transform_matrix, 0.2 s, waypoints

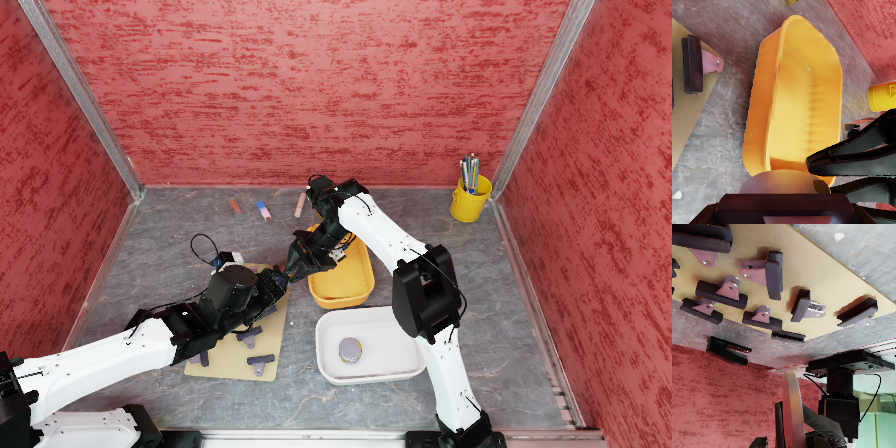R 319 31 166, -32 62 -71, -83 -55 -10, 19. L 289 67 166, 71 -40 -57, 22 -64 73, 59. Camera -128 -62 888, 63 0 -77, 0 -100 0
right matrix: 0.457 -0.828 -0.325 0.319 -0.557 -0.551 0.621 0.031 -0.693 -0.103 -0.713 0.166; gripper: 0.019
left matrix: 0.663 0.221 0.715 0.289 0.651 -0.643 -0.405 0.067 0.370 0.733 -0.570 0.166; gripper: 0.059

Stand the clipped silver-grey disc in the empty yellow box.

right matrix: 0.458 -0.828 -0.325 0.319 -0.557 -0.551 0.621 0.031 -0.693 -0.104 -0.713 0.166; gripper: 0.018
left matrix: 0.660 0.225 0.717 0.289 0.654 -0.643 -0.400 0.067 0.371 0.732 -0.571 0.166; gripper: 0.017
